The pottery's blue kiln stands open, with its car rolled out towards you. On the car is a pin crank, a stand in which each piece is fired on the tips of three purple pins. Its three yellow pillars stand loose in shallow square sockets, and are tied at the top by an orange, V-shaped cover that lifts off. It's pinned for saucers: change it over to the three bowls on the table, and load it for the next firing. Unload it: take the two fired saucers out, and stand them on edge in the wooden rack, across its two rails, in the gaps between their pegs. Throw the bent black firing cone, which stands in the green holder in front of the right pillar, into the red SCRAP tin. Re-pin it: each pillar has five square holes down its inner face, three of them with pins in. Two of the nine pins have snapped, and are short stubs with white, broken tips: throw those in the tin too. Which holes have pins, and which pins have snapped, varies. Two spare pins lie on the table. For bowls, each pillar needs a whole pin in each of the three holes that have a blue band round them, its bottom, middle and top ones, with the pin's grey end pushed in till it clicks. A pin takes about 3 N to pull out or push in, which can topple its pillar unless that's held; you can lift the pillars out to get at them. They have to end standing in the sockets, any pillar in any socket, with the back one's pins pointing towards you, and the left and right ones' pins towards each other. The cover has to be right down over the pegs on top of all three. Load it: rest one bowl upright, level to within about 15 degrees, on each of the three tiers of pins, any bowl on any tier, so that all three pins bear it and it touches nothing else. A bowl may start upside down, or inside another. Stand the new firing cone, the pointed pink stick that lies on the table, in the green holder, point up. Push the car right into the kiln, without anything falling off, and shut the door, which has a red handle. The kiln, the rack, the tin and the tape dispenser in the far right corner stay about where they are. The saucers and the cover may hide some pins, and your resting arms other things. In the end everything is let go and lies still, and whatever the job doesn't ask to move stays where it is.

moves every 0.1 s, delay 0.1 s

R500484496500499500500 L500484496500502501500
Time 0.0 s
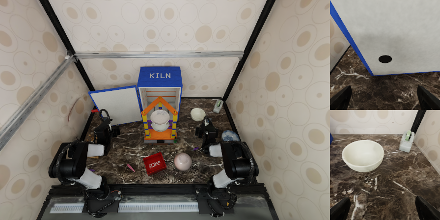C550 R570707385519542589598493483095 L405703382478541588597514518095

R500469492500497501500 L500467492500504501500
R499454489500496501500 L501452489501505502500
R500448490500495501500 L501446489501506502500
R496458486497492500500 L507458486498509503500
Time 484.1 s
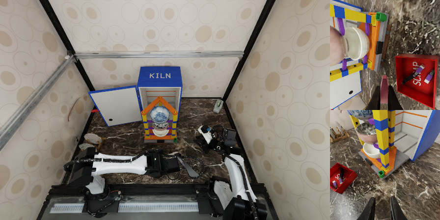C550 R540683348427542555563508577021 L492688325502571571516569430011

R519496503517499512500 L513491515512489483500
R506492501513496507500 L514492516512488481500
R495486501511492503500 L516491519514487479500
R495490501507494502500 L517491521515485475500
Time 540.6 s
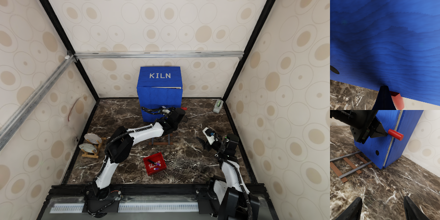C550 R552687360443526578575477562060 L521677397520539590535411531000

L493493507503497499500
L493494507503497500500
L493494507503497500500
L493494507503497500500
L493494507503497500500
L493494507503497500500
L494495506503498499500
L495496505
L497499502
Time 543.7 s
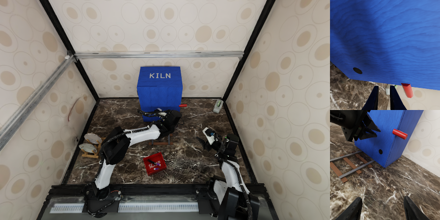C550 R552687360443526578575477562060 L512678393513538591538413531022

L480483463501501495517
L479490464500501496517
L479493464500501497509
L488491473500501497500
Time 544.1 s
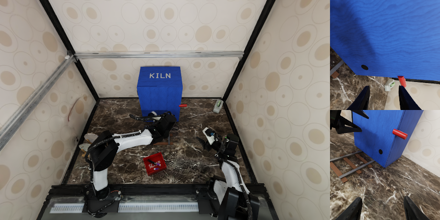C550 R552687360443526578575477562060 L504674384513537592536412530042

L491490476500502496517
L492493477500502497517
L490496476499502498509
L492495477499502497500
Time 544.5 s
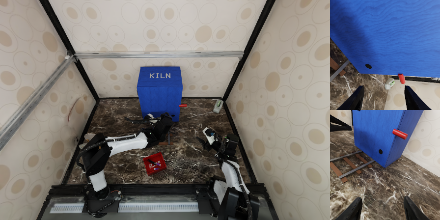C550 R552687360443526578575477562060 L500673379513536592535411529059

L494494480499502497500
L494496481499501497500
L494497482
L494499482
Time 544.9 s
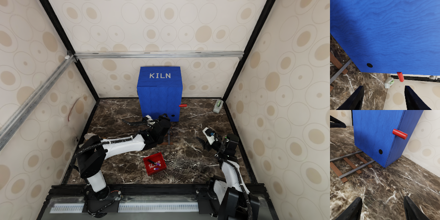C550 R552687360443526578575477562060 L498671376514535593534411529059

L493499482
L495499484
L497498486
L499499488
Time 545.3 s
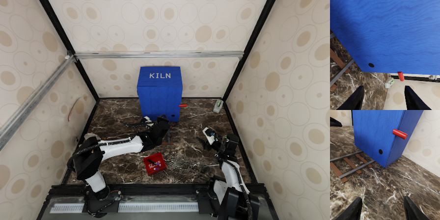C550 R552687360443526578575477562060 L496671374513535593534411529059

L500500488
L500500488
L500500488
L500500488
L500500488
L500500491
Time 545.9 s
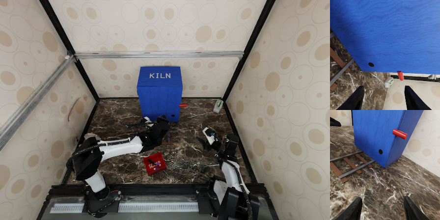C550 R552687360443526578575477562060 L496671373514535593533410529059

L499501493
L498502493
L498502493
L499502493
L499501493
L499501493
L499501493
L499501493
L499501493
L499501494
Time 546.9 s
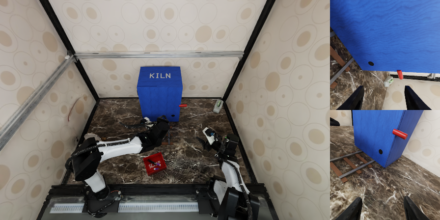C550 R552687360443526578575477562060 L496671372514535593533410529059

L500501496
L500502498
L501502499
L501502499
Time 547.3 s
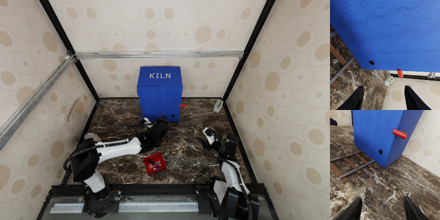C550 R552687360443526578575477562060 L496670371515536592533410529059

hold
hold
hold
hold
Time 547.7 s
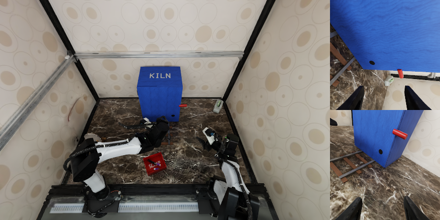C550 R552687360443526578575477562060 L496671371515536592533410530059

hold
hold
hold
hold
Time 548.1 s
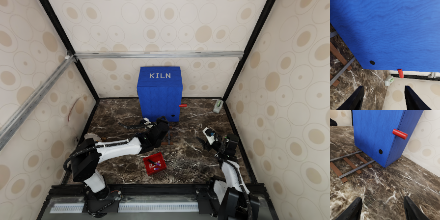C550 R552687360443526578575477562060 L496671371515536592533410530059

hold
hold
hold
hold
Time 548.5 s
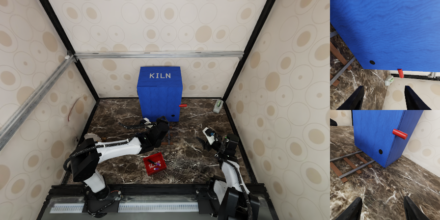C550 R552687360443526578575477562060 L496671371515536592533410530059

done
